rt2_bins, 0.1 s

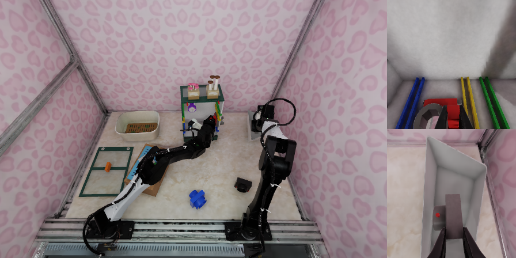R 536 -448 98, 61 -17 -77, -12 -98 13, 21. L 540 -161 161, 97 -22 -1, 1 -1 100, 14. Camera -145 -62 880, 64 0 -77, 1 -100 0

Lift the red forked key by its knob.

0 128 127 127 128 127 127 255 128 128 128 128 128 128 218
